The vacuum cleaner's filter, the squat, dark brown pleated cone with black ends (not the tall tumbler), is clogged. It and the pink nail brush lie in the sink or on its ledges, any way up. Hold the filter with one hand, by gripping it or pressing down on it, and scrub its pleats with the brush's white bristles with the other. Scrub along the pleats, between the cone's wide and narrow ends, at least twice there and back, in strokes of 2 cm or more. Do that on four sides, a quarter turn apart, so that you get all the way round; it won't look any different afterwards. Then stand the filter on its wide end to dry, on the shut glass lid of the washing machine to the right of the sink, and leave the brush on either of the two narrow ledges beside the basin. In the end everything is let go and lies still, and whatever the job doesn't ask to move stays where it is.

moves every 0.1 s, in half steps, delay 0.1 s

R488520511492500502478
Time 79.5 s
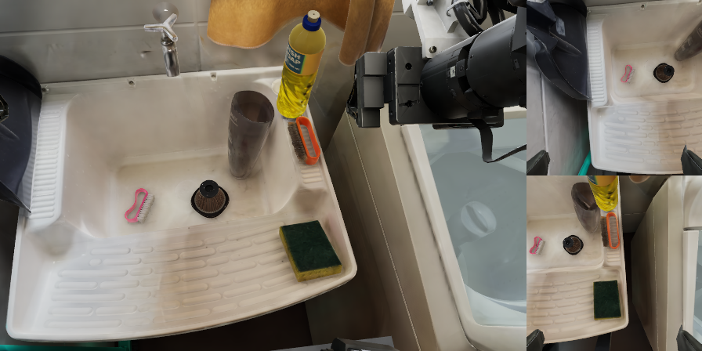C562 R541578313491589545599503515092 L431574299496587549599498513092

R473542522487498505478
R452576534474498508489
R437594538468498509500
R425612533463500507500
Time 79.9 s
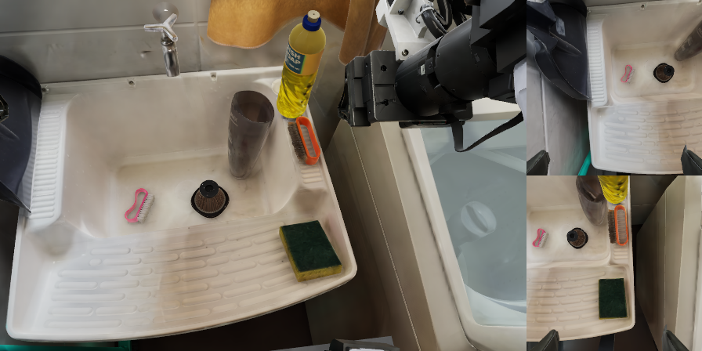C562 R534589317487593533598508518070 L431574299496587549599498513092

R418620526461504504500
R411624513461504499500
R411624505461506497500
R409622498467506494500
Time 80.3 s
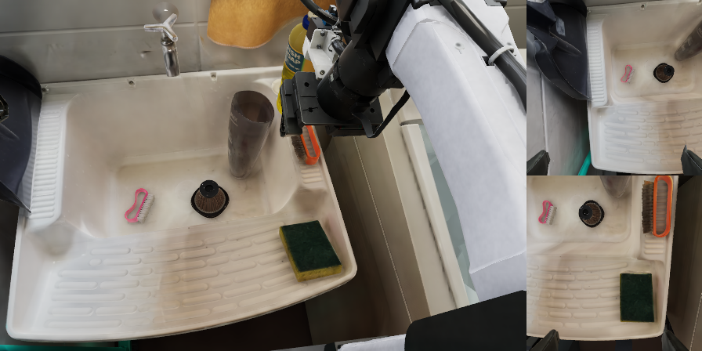C562 R519610320485598510597513519070 L431574299496587549599498513092

R408622497470506492500
R403618495474506491500
R400618494478504489500
R398614494484504488500
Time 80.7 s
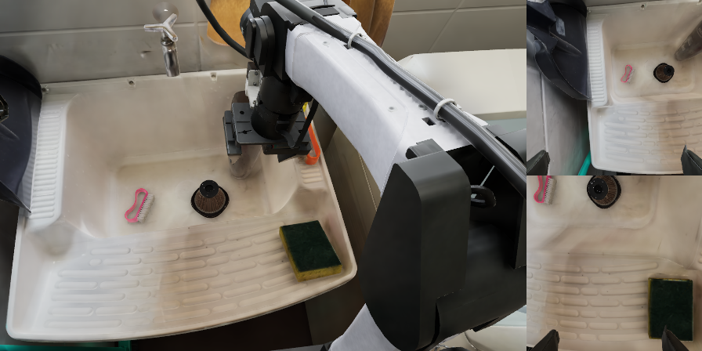C562 R503630320489599495597512520070 L431574299496587549599498513092

R395612493489504488500
R394610491494504490500
R393608494498506492500
R391606502502512496500
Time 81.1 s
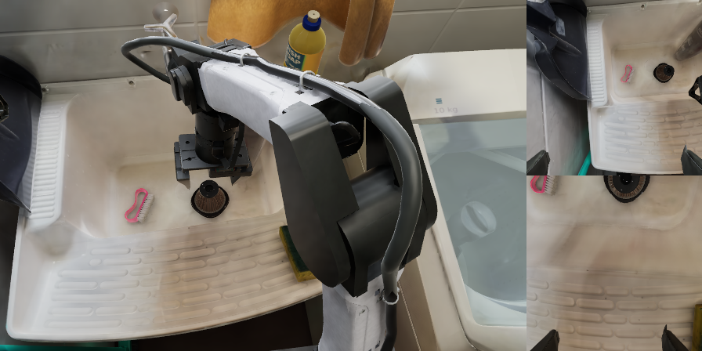C562 R483653316495599488597507522070 L431574299496587549599498513092

R390602512506516499500
R389602523508526502500
R389604531510532506500
R393606542510542510500
